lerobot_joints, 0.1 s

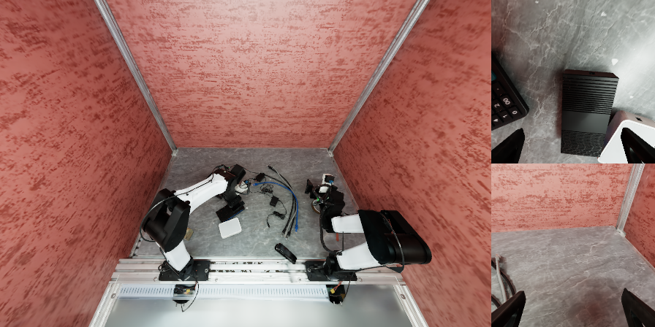R joints -1 90 14 64 6 2, 375 -328 126, 97 -11 -20, -11 -99 0, 92. L joints -33 102 72 -54 -2 19, 288 124 81, 10 -3 -99, -78 -63 -6, 92. Camera -54 59 800, 64 -1 -77, 0 -100 1
{"right_j1.pos": -1.2, "right_j2.pos": 89.6, "right_j3.pos": 14.4, "right_j4.pos": 63.7, "right_j5.pos": 5.6, "right_j6.pos": 2.5, "right_grip.pos": 100, "left_j1.pos": -33.1, "left_j2.pos": 101.7, "left_j3.pos": 72.0, "left_j4.pos": -54.0, "left_j5.pos": -1.8, "left_j6.pos": 18.6, "left_grip.pos": 100}

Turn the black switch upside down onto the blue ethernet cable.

{"right_j1.pos": -1.2, "right_j2.pos": 89.6, "right_j3.pos": 14.4, "right_j4.pos": 63.7, "right_j5.pos": 5.6, "right_j6.pos": 2.5, "right_grip.pos": 100, "left_j1.pos": -34.7, "left_j2.pos": 104.9, "left_j3.pos": 75.7, "left_j4.pos": -59.5, "left_j5.pos": -0.8, "left_j6.pos": 20.0, "left_grip.pos": 100}
